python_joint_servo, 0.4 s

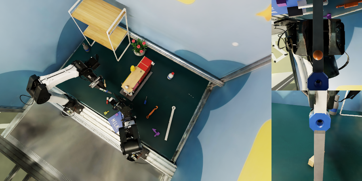R joints 47 105 22 74 -27 -14, 221 38 101, 28 95 -15, 95 -25 19, 32. L joints -12 89 60 -57 68 -83, 226 97 172, -19 -91 -37, 94 -28 19, 10. Camera 183 -180 1007, 18 11 -98, 53 -84 1
right.servo_j([0.819, 1.830, 0.390, 1.297, -0.470, -0.242])
right.gripper.move(0.032)
left.servo_j([-0.212, 1.552, 1.055, -0.990, 1.181, -1.448])
left.gripper.move(0.010)

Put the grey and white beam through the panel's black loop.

right.servo_j([0.865, 1.889, 0.468, 1.304, -0.406, -0.213])
right.gripper.move(0.033)
left.gripper.move(0.000)
